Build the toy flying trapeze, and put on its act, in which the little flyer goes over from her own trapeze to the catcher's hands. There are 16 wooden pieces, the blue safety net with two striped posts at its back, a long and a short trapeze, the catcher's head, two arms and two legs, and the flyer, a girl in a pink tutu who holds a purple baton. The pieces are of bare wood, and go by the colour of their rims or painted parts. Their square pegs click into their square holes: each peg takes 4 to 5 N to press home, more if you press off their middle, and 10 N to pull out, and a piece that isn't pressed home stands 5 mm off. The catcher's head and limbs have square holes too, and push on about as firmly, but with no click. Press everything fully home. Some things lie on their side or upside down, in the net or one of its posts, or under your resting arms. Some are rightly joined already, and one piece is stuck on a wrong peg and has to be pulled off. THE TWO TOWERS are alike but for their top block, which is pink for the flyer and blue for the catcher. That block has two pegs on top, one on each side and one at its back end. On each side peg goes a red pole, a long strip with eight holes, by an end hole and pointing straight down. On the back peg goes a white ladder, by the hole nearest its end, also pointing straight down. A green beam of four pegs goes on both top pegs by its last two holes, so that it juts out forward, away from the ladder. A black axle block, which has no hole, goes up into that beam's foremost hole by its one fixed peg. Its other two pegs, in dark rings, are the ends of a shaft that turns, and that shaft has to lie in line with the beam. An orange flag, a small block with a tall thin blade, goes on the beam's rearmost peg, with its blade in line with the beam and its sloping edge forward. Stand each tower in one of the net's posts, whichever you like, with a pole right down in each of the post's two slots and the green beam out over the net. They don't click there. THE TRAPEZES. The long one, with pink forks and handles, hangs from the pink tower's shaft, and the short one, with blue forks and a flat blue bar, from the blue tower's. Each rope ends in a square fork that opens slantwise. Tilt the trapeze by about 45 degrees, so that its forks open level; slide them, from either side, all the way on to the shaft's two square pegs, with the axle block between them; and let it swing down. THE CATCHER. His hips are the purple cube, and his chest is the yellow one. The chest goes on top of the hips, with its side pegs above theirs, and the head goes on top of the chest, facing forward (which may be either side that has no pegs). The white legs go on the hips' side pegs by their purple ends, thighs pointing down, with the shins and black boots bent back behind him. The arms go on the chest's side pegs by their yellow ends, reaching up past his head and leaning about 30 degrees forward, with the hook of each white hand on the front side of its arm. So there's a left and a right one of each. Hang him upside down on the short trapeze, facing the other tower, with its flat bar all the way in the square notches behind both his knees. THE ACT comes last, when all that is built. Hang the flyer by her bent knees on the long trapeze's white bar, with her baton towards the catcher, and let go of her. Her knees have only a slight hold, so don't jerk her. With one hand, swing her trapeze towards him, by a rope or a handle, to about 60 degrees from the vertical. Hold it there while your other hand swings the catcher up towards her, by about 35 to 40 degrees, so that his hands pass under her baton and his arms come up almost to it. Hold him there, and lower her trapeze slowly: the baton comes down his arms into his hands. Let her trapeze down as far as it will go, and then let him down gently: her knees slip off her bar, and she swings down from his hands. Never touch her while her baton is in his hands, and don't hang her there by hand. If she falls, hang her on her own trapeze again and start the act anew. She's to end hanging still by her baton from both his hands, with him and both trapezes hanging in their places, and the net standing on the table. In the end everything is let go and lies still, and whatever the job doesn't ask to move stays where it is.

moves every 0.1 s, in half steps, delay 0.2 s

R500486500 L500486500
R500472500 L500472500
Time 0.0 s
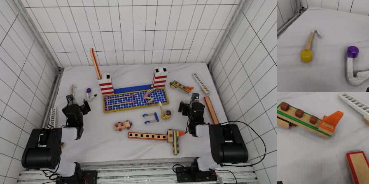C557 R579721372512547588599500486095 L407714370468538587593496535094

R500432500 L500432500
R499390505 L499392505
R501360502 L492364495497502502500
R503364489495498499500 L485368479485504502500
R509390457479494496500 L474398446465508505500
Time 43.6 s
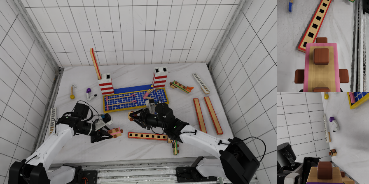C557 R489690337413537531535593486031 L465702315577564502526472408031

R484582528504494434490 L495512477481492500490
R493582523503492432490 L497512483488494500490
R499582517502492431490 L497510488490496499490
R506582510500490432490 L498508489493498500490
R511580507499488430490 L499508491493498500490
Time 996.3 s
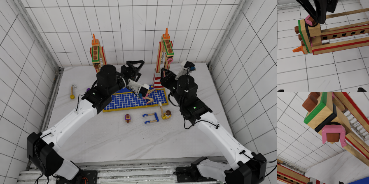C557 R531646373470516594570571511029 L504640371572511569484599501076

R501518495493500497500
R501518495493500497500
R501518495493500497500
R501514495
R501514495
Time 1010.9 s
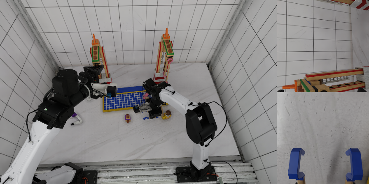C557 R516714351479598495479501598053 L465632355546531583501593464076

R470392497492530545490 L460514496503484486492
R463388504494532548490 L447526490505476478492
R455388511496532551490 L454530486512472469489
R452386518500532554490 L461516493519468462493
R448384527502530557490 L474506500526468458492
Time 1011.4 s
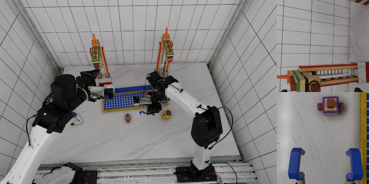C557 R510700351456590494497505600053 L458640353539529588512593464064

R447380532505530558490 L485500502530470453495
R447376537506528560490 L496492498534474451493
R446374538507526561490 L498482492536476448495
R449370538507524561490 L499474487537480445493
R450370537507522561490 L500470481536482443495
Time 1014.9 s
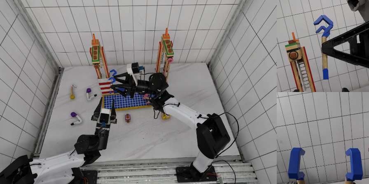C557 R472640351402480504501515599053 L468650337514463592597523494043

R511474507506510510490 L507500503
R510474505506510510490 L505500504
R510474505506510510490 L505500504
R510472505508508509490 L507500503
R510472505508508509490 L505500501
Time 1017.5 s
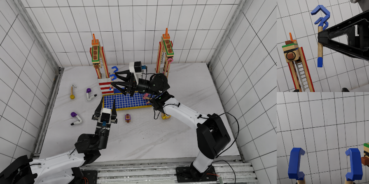C557 R473636353404475509506511599053 L468650337516463592597525493043

hold
hold
hold
hold
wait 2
R502496499
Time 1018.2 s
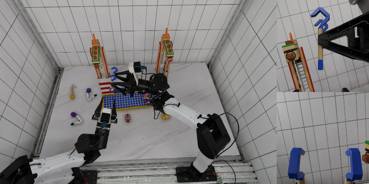C557 R473637352403476508505512599053 L468650337516463592597525493043

R502494499
R502492499
R503492501
R504492500
R504490500
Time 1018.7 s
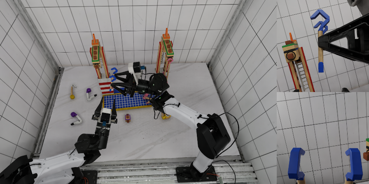C557 R472638352403477508505513599053 L468650338516463592597525493043

R503492501 L500496507
R502492503502504503490 L500492516
R502492503 L504490521
R502492503 L508494521
R502492503 L513504520
R502492503 L514508519497506499500
R502492503 L514510515497506499500
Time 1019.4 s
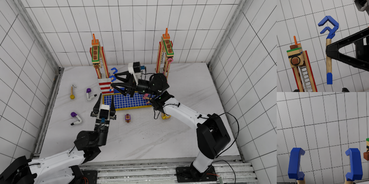C557 R472638352403477508505513599053 L467646341514462591597524496043

R503494501 L514506515497506499500
R502494499 L512502516497506499500
R502494499 L511504514
R502494499 L511508510
R502494499 L512514504496504500500
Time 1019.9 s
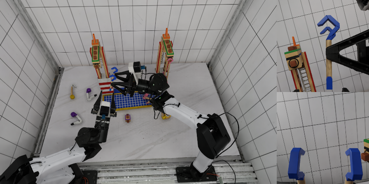C557 R473637353403477509506513599053 L467645343514461591597524495043

R502494499 L510512505
R501496497 L509512504
R501496497 L509512504
R501496497 L509512504
R502496499 L509512504
R501496497 L509512504
L509510504
L509510504
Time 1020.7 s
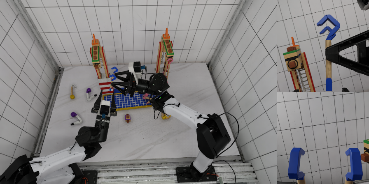C557 R473637353403476509506513599053 L468646343515462591597524495043

L507508503
L505506501
L505506501
L505506501
L505506501
L505506501
L505506501
L505506501
L505506501
L504504500
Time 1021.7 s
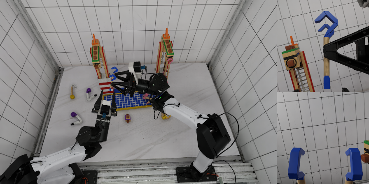C557 R473637353403476509506513599053 L468647344515463592597524494043

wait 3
L502500503
L502498508
L503494512
L503492517
L502492518
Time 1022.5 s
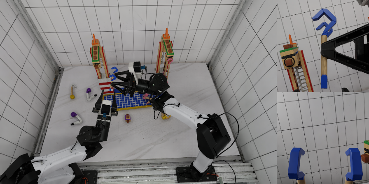C557 R473637353403476509506513599053 L469646345515463592597524493043

L503494520
L503496512
L503496512
L502494515
L501494513
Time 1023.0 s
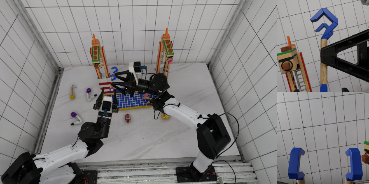C557 R473636353403476509506512599053 L469645347515463592597524493043

L501496513
L500496512
L499496510
L499498505
hold
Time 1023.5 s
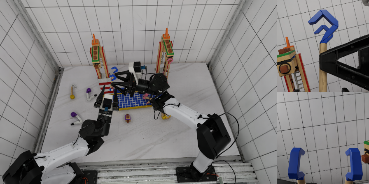C557 R473636353403476509506512599053 L470645350515463592597524493043

hold
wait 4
L499500503500500500460
L499498503500500500460
L500498500500500500480
L496498500502498499494
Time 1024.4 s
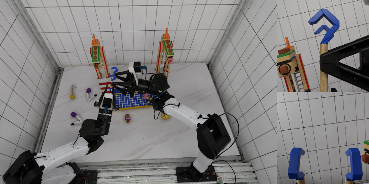C557 R473636353403476509506512599053 L470645350517463592597524492006

L496498500502498499494
L496498500502498499494
L496498500
L496498500
L496498500
L496498500
L496498500
L496498500
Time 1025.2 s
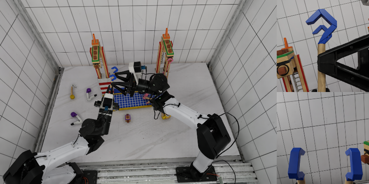C557 R473636353403476509507512599053 L470645350517463591597524492006

L496498500
L496498500
L496498500
L497498499
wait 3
R500502500500498500524
R500502500500498500524
R500502500500498500521
hold
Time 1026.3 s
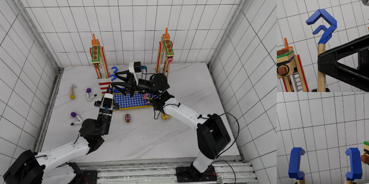C557 R473636353403476509507512599075 L469644350515463592597523494006

L504502500
L504502500
R512504500 L504502500
R524508502 L504502500
R551518499 L506502499
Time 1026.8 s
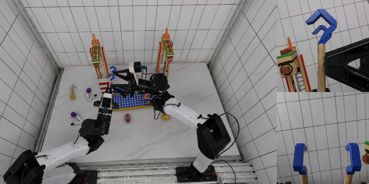C557 R473637352403476508505512599075 L469644350514462591597523494006

R577516495 L504502500
R577502493 L504502500
R570502507503502505500 L504502500
R560514525501502506500 L504502500
R542520526 L504502500
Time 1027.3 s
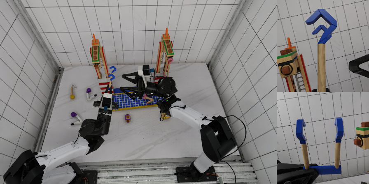C557 R484641353403476510507514599075 L469644350514462591597523494006

R507526542496504505500 L504502500
R472534557493504504500 L504502500
R454540570490504504500
R446536577490508506500 L491498496
R449530573493510507500 L481494493497500499494
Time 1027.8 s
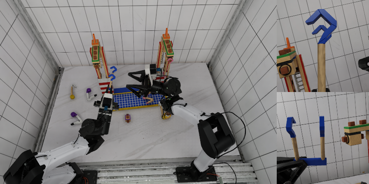C557 R485648362404475512508517598075 L470644350516463591597524493006

R452526567494512509500 L474492492
R460526562494512509500 L453484489492500498494
R467528558495510508500 L437482489484500500494
R473526552494510506500 L433484490479502501494
R481520542496508505500 L440480483477504497494
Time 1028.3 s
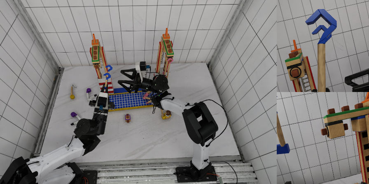C557 R476654372405472516510521597075 L459639348512464592597523496006

R485516533496508505500 L452484483473506498494
R488510526498506504500 L456488482470506497494
R490508522499506503500 L470502490474506500494
R493508519499506503500 L475500482478506499494
R493508516 L478494476480508498494
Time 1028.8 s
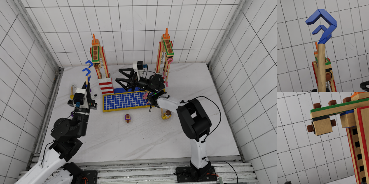C557 R475656375406471518512522597075 L446628342510470595598518495006

R493508516 L471476464484508496494
R493510516 L479480473488506496494
R493510516 L486466469496508498494
R493510516 L494458471502510499494
R493512516 L497448472504510502494
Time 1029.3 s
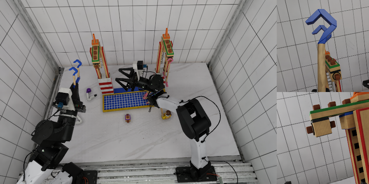C557 R475656375406471519512522597075 L441621336512473595598517492006

R493512516 L515438491514508508494
R493512516 L536436513523508514494
R493510516 L545452531524506516494
R493510516 L556476550522502521494
R494510513 L556486553524500520494
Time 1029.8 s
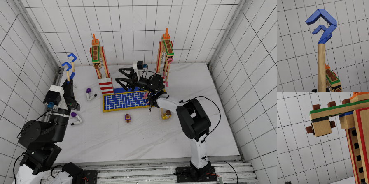C557 R474656376406470519513522597075 L444611336518467593597523489006

R496506509 L556486553529498520494
R496504509 L539488533524498513494
R496504509 L536506532522496513494
R496504509 L534520533520496514494
R496504509 L539524542521494515494
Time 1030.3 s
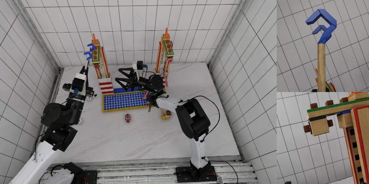C557 R474657376406471519513523597075 L454614350522463590592539493006

R496504509 L531522532515496512494
R497506507 L528532530513496513494
R499506505 L523534526516494514494
R499504503 L527548537516492514494
L523544530510494513494
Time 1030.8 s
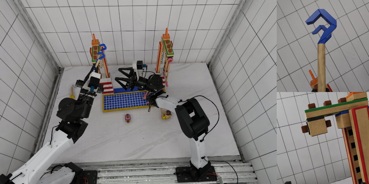C557 R474657377407470520514523596075 L460621359524460589587549498006

L517548527510494513494
L509544523512494512494
L509558530511492514494
L506552525507492512494
L498554524507492512494
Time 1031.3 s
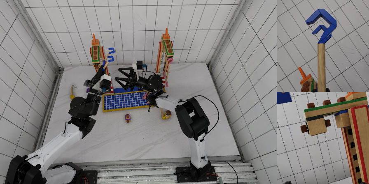C557 R474657377407470521514523596075 L464634367525462589581558502006

L490552522509492511494
L487564529508490514494
L491556520505492511494
L484552519505494511494
L472548519506494510494
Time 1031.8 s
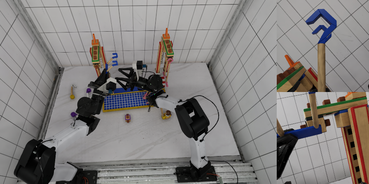C557 R474657377407470521514523596075 L464646373525465590575566505006

L467550523505494509494
L465548524502496508494
L465530516503498505494
L474510507
L475502497
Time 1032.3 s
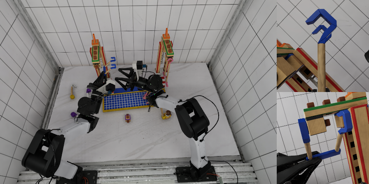C557 R474657377407470521514523596075 L456654379523466591570571509006

L477500493
L481502493
L479498489
L482494485
L479492485
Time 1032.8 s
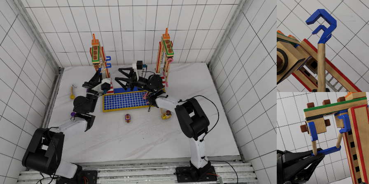C557 R474657377407470521514523596075 L452654380524465591569572510006

L480494486
L482498490
L483502492497502495494
L480502491497502495494
L488504491497502495494
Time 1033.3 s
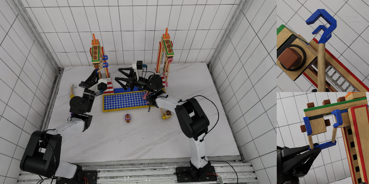C557 R474657377407470521514523596075 L449652379524464590569572511006

L490504492497500495494
L493504493497500495494
L493504493497500495494
L493504493499500494494
L493504493499498494494
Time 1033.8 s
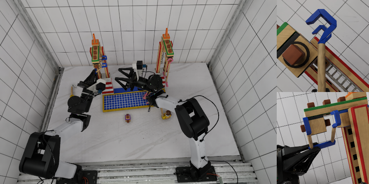C557 R474657377407470521514523596075 L448652379526464590568573509006

L493504493499498494494
L493504493499498494494
L493504493499500494494
L493504493499500494494
L493504493499498494494
L493504493499498494494
L493504493499498494494
L487504489499500494494
L481504488498500492494
L478504487498500492494
L479502489498500492494
L484504489498500492494
L485508491498500492494
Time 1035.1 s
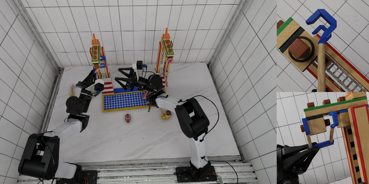C557 R474657377407470521514523596075 L446652378525464590569572509006

L486508492499500494494
L486504492499498494494
L488502491499498494494
L489502490499498494494
L489502490499498494494
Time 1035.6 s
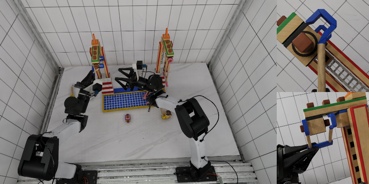C557 R474657377407471521514523596075 L445652378526465590569572508006

L490502492500498493494
L490500492500498493494
L490500492500498493494
L490500492500498493494
L490500492500498493494
L490500492500498493494
L491498494500498493494
L494494494
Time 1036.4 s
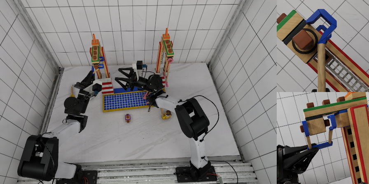C557 R474657377407471521514523596075 L444653377526466590570571507006

L495494496
L498496497
hold
hold
hold
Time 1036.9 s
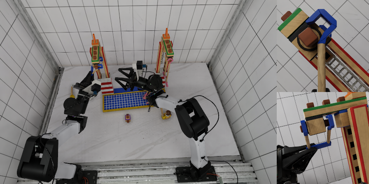C557 R474657377407471521514523596075 L443653377525465591571570508006

L498498497
hold
hold
L499498498503500501494
L497498499
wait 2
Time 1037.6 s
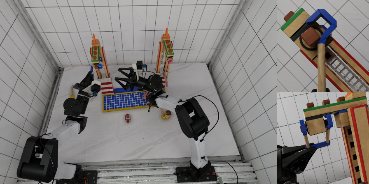C557 R474657377407471521514523596075 L443652377524465590571570508006

hold
L497498499
hold
hold
hold
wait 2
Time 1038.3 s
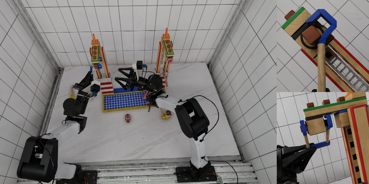C557 R474657377407471521514523596075 L443652377524465590571570508006

hold
L497498499
hold
L496498500501500502494
L495498499
L495498499
L495498499
L495498499
L493498500
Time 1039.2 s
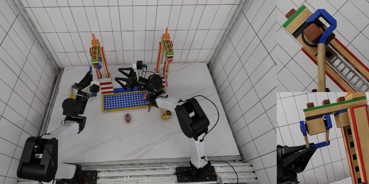C557 R474657377407471521514523596075 L442653377525465590570571508006

L493498500503500501494
L493496500
L493496500
L496496500
L497498499
